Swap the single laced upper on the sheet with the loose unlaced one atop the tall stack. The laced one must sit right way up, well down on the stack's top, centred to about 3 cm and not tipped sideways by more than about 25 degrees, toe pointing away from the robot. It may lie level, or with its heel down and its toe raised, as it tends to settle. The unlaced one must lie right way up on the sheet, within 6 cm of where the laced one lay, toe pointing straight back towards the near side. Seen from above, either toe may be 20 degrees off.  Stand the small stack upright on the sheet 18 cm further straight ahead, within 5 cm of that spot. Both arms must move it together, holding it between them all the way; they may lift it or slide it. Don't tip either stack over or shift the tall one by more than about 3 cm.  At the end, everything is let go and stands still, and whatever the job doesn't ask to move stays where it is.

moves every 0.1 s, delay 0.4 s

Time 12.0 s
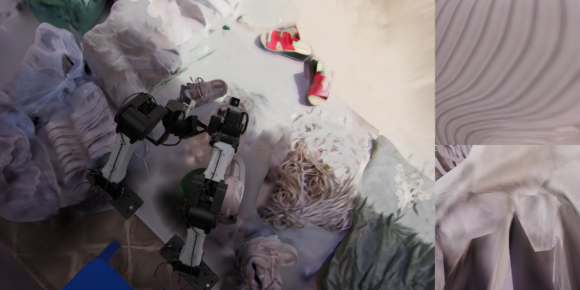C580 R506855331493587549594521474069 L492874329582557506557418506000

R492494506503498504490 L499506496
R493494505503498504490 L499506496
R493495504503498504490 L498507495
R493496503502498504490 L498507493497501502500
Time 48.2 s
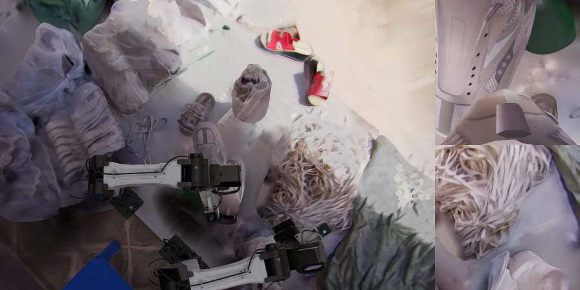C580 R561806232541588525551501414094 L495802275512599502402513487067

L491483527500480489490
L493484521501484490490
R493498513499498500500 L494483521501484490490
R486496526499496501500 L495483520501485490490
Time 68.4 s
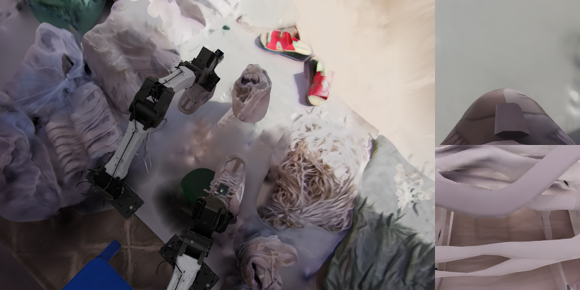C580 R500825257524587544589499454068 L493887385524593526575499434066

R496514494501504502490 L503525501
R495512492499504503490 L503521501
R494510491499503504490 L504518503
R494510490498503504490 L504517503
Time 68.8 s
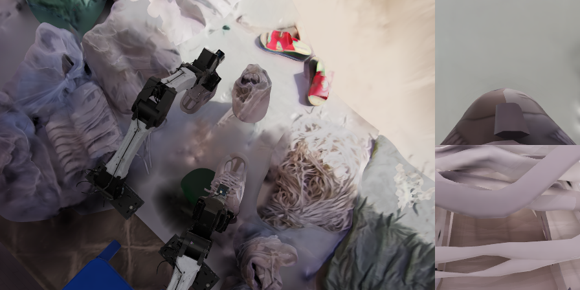C580 R501827258526584547589498454068 L495891387526592529575499434066

R493509490498503504490 L503518503
R493509490498503503490 L503520501
R494509490498504503490 L502518501
R495508490498504503490 L502515501
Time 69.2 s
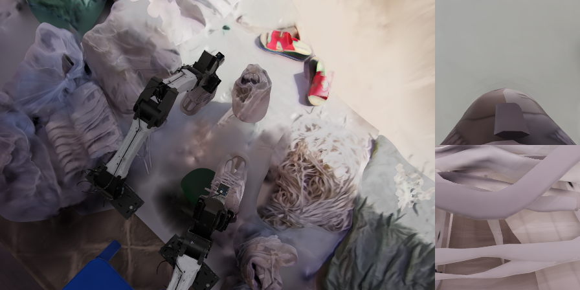C580 R501828259527583548589498454068 L495896386525592528575500434066

R495508490498504503490 L502512501
R495508490498504503490 L503510501
R495507490498504503490 L502511501
R496507491498504503490 L501510500
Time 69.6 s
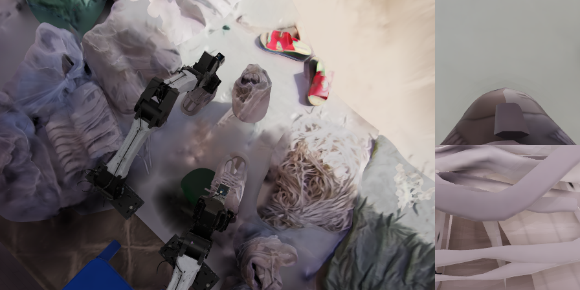C580 R501828259527583549589498454068 L495898387526592529575500434066

R497506491498503503490 L501510499
R497506492498503503490 L501509499
R497506492497503503490 L501509499
R497505493497503502490 L501509499
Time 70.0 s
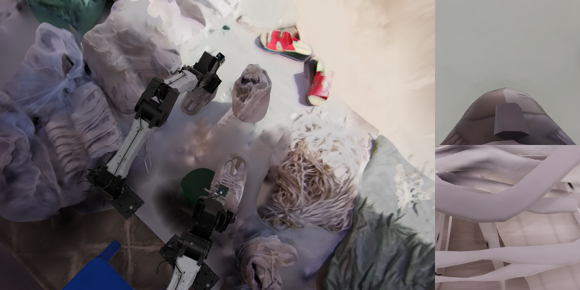C580 R501829259527583549589499454068 L495899387526592529575500434066

R498504493498503502490 L501509499
R498504494498503503490 L500508499
R498504494498502503490 L501508499
R497504495497500502490 L500508499
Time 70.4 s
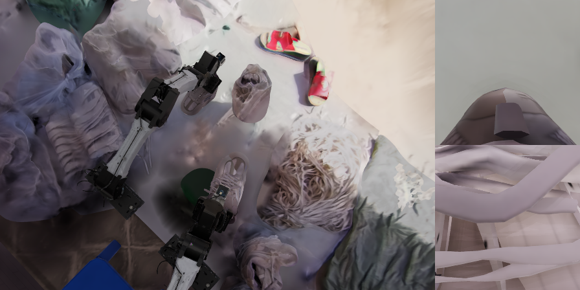C580 R501829259527583549589499453068 L495899387526592529575500434066

R497504495497500501490 L500509499
R498504495497499501490 L500509499
R498504495497499501490 L501508499
R498504495497499501490 L500508499
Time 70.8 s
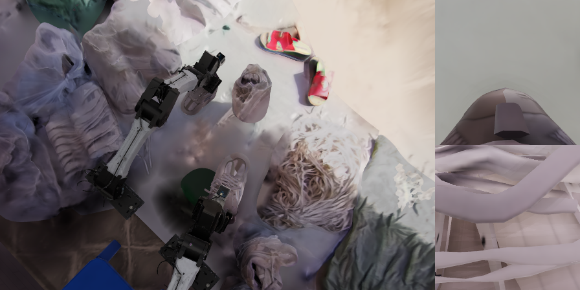C580 R501829258527583549587500451068 L495899387526592529575500434066

R498503496497499501490 L500508499
R498503496497499501490 L500509499
R498503496497499501490 L501509499
R498503496497499501490 L500508499
R498503496 L500508499
R498503497 L500508499
R499503497 L500508499
R499503497 L500508498
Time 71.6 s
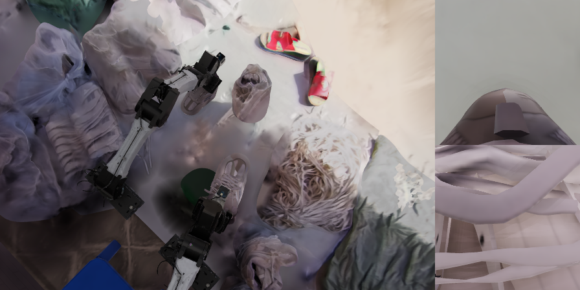C580 R501829258527583549587501451068 L495899387526592529575500434066

R499503497 L500508499
R499503497 L500509499
R499502497 L500508498
R499502497 L500509498
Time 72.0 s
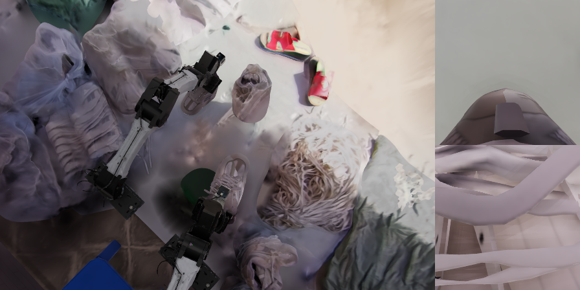C580 R500829258527583549587501451068 L495899387526592529575500434066

R499502498 L500508499
R499502498 L500509498
R499502498 L500508499
R499502498 L500508498
R499502498 L500508498
R499501498 L500509498
R499501499 L500508498
R499501499 L500509498
L500509499
L500508498
R500501499500500500528 L500508498500499500529
R500501499500500500528 L500508498500499500529
R500501499500500500525 L500508498500499500525
R509483519511500495500 L498501497
R515471534518500492500 L498493501
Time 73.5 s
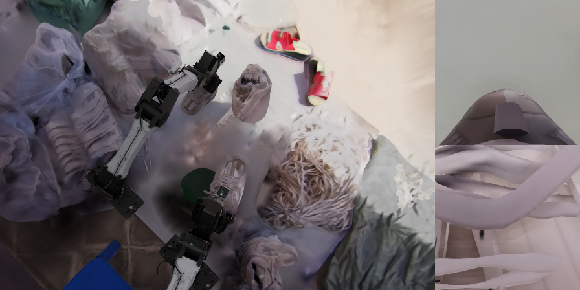C580 R500830258526584548587501451069 L495899387526592529575500434067

R516471536519499491500 L498491502
R515472535518500492500 L498491502
R514476531516500493500 L499491502
R511482525513500494500 L500492501
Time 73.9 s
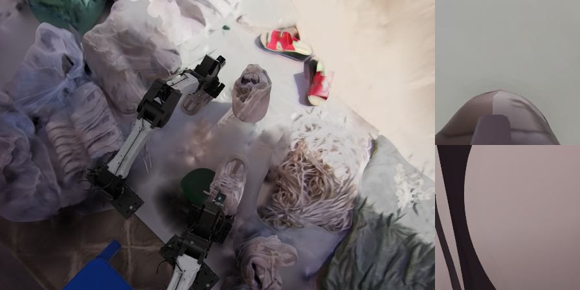C580 R496838248519593532587499451094 L496904386525592530576500434094

R509487520510500495500 L501491501
R507490516508500496500 L502491502
R505474511506500497500 L498476499
R503458506504500498500 L494464496
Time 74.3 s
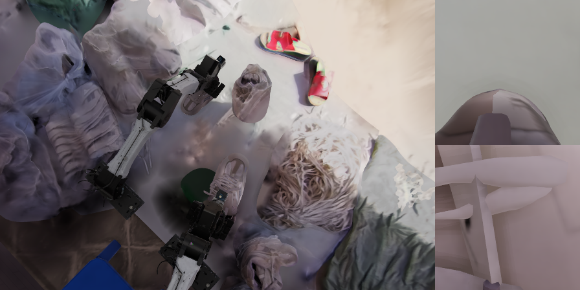C580 R498834252522589539587500451094 L496904386525592529576500435094

R501446502 L492454493
R498447495 L493450496
R494455489495500502500 L491452495
R493459486493500503500 L489457491
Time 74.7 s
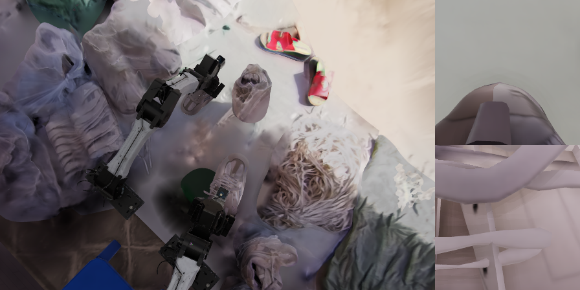C580 R499828256525586545587500451094 L495900385524593528576500435094

R493478487492500503500 L489470491
R494497487491500503500 L491481492
R494512488491500503500 L493491494
R496512490493501503500 L493497493
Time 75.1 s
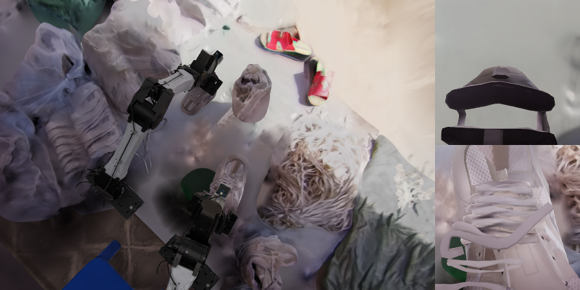C580 R501806259528580552587501451094 L493883383526592531576500435094

R497509494495501502500 L494498494
R498508495496500502500 L495495496
R498507497497500501500 L496493498
R499505498 L497492498
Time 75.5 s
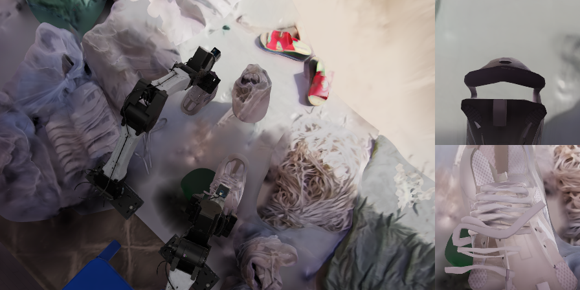C580 R500801257527583550587501452094 L491874381526592531576500435094

R499504499 L497495499
R500504499 L498499498
R500503499 L498502499
R500502499 L498503499
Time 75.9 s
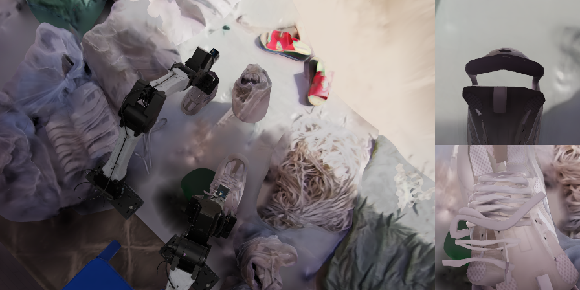C580 R499802256526584547587500451094 L490872380525592530576500435094

L498503499
L499503499
L499502499
hold
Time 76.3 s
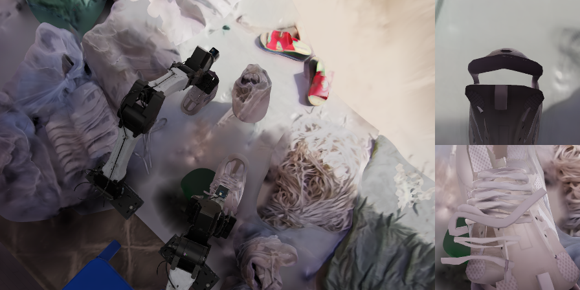C580 R499803256526585547587500451094 L489871380525592530576500435094

hold
hold
hold
hold
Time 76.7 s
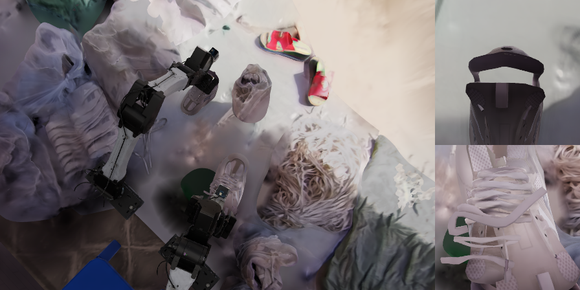C580 R499803256526585547587500451094 L489871380525592530576500435094

hold
hold
hold
hold
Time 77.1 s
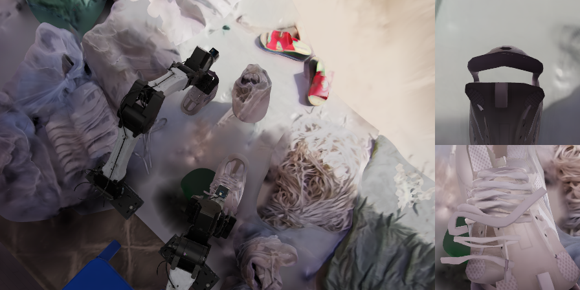C580 R499803256526585547587500451094 L489871380525592530576500435094

hold
hold
hold
hold
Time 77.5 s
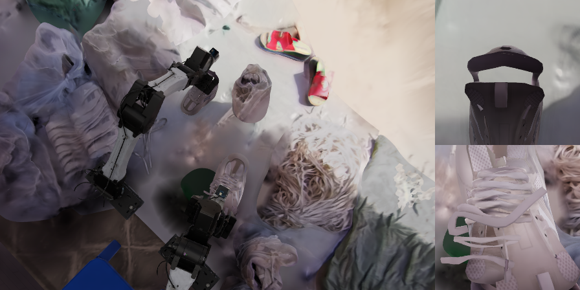C580 R499803256526585547587500451094 L489871380525592530576500435094

done
